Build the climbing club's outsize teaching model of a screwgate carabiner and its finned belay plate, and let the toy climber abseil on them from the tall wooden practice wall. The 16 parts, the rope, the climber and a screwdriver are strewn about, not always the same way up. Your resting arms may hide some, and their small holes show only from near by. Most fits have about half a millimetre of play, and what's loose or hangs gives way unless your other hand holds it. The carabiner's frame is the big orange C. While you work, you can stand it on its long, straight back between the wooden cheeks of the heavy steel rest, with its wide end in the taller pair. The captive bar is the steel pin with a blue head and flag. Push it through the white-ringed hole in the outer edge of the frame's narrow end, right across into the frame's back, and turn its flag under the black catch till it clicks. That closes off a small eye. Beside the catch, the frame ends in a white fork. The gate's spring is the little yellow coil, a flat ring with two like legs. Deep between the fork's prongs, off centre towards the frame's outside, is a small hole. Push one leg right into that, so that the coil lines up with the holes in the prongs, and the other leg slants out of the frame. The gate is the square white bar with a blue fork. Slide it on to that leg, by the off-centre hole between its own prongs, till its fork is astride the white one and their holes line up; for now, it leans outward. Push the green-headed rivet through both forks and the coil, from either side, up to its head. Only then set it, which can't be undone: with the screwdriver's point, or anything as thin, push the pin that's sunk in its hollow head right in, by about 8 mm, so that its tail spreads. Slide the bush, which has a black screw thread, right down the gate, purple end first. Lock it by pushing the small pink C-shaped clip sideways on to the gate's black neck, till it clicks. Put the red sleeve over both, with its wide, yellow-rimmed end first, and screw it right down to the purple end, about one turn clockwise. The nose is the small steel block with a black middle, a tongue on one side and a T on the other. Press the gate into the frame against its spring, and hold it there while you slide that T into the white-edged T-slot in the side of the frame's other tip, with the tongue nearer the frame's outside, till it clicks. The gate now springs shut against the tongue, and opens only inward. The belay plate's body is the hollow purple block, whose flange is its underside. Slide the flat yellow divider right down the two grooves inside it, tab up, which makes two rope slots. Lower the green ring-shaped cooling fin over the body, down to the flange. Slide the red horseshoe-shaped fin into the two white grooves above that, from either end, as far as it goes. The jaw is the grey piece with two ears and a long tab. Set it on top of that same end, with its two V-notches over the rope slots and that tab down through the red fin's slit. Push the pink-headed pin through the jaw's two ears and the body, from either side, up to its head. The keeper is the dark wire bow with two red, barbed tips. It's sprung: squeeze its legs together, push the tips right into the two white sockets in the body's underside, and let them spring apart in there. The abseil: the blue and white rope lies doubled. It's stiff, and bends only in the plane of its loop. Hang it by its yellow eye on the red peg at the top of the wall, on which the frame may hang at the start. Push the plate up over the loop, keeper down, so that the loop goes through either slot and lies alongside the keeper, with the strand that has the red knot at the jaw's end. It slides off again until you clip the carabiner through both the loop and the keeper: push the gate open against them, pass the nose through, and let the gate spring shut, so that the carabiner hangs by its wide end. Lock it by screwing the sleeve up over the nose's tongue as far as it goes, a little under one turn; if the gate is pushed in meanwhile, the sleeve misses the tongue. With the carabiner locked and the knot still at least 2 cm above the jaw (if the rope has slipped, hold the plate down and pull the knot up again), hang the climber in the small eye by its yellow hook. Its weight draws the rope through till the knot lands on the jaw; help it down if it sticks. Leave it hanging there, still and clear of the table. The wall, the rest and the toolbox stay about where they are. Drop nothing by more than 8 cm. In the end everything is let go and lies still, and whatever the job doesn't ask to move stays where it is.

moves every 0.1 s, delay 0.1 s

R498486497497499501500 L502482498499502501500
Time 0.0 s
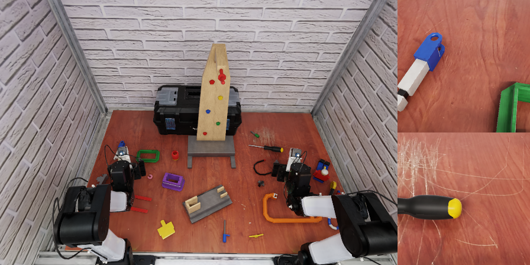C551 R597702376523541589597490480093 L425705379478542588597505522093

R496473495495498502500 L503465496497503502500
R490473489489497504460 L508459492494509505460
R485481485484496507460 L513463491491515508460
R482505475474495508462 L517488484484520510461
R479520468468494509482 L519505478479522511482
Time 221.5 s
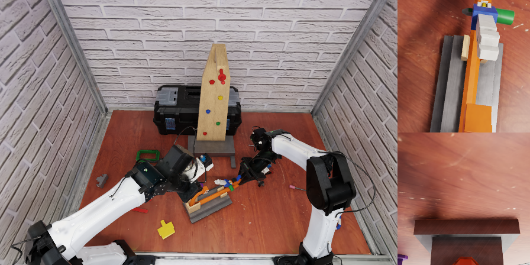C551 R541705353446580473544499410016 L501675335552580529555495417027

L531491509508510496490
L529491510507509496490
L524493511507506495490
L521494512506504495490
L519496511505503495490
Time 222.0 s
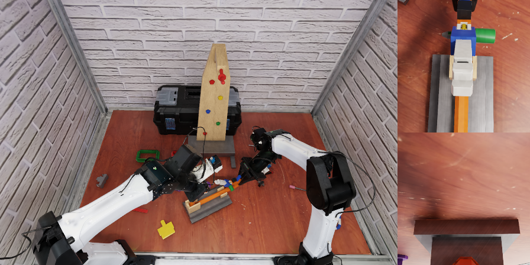C551 R541705353446580473544499410016 L508675336554579528547498412027

L518499511504503496490
L518501510504503496490
L517501510504502496490
L515500508504502496490
L512500508503502497490
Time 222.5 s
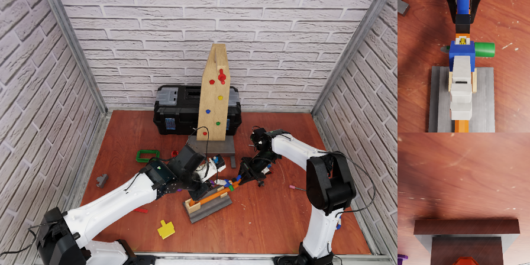C551 R541705353446580473544499410016 L511675337556578528546499411027

L510500507503501497490
L509501506502501498490
L509500506502501497490
L509501506502501498490
L508501505502501498490
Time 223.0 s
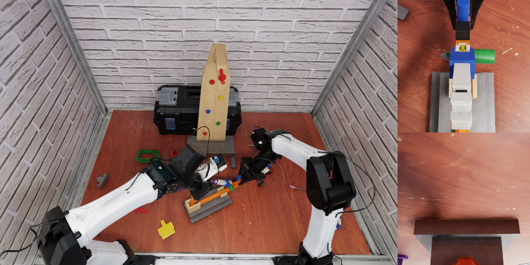C551 R541705353446580473544499410016 L512675338557577529546499411027

L505500503
L503499501
L501500500
hold
hold
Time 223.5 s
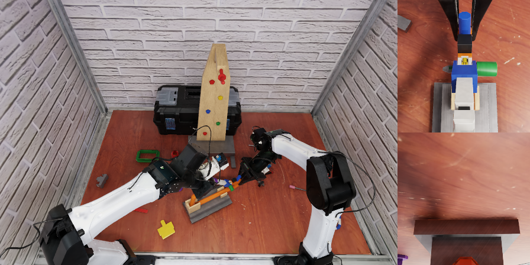C551 R541705353446580473544499410016 L514675339558576530545500411027

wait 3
L500502500
L501503500
L501504501
L502504502
L502502502
L502501502
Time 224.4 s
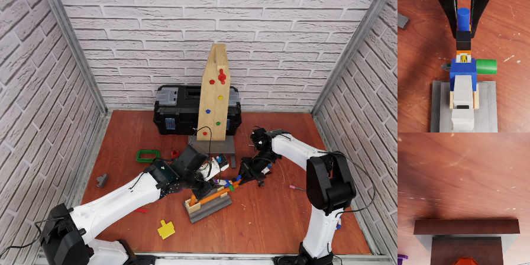C551 R541705353446580473544499410016 L514677339558576529545500411027

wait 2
L502500501
L503501502
L503502502
L503502502
L502501502
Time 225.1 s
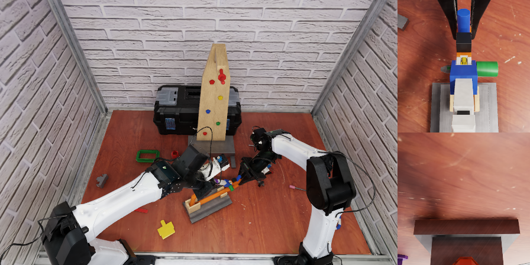C551 R541705353446580473544499410016 L514677340558576529545500411027

L502501501
L502502501
L502503501
L501503501
hold
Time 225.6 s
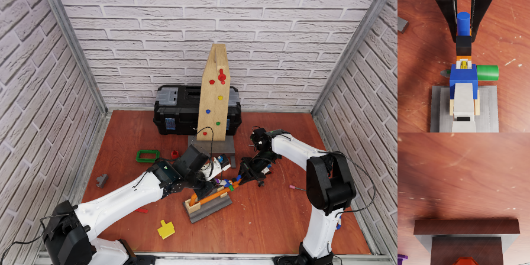C551 R541705353446580473544499410016 L515678340558576529545500411027

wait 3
L501499501499499501490
L502498501498499503490
L503496502498499503490
L503491502498499503490
L502492502498499504490
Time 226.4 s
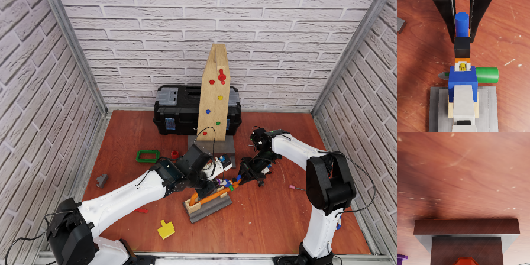C551 R541705353446580473544499410016 L516678341557577528544500410027

L501493501497498505490
L499494501498498504490
L497496501499498503490
L496496501499498502490
L497495501
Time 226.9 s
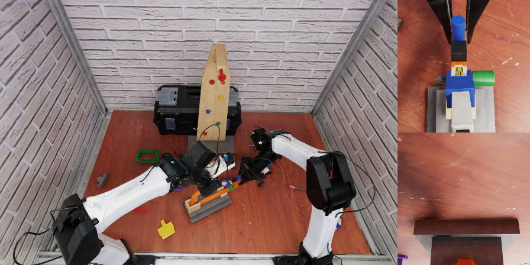C551 R541705353446580473544499410016 L518678341555579526544499410027

L497495502
L498495502
L498497502
L499498502
hold
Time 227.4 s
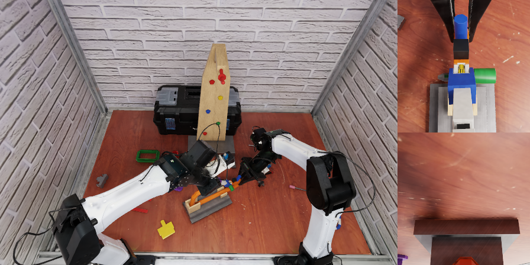C551 R541705353446580473544499410016 L517676341554580526544500410027

hold
hold
L502502501
L503504502500500502490
L505506502499500502490
L505506503499500503490
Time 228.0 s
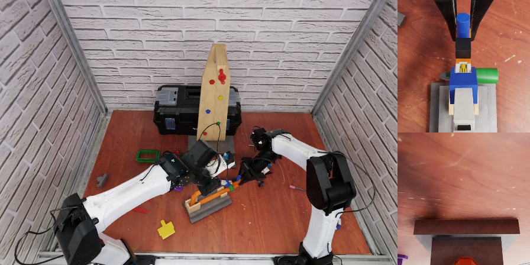C551 R541705353446580473544499410016 L517677341553581526545499411027

L505506501
L504506500
L504506500
L504507500
L506509501
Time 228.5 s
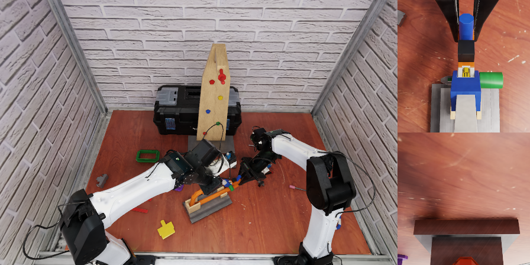C551 R541705353446580473544499410016 L518679342551582526546500411027

L506511502
L506510501
L506511501
L506511501
L505510500
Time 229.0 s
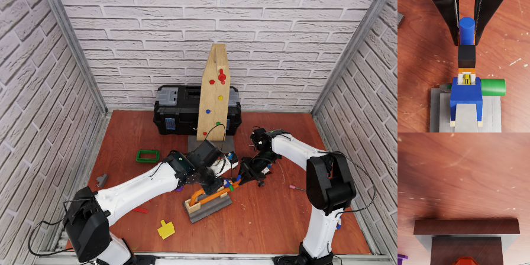C551 R541705353446580473544499410016 L520681343551582526546500411027

L505510501
L506512501
L505512501
L505513501
L505513501
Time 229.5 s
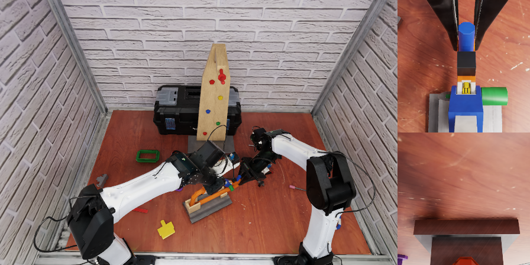C551 R541705353446580473544499410016 L522683344551582525545500411027

L505512501
L505513501
L506513501
L505512501
L505513501
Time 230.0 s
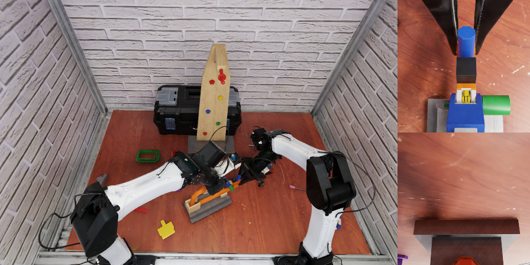C551 R541705353446580473544499410016 L523685345551582525545500411027

L505513501
L505512501
L504510500
L502508500
L501507499
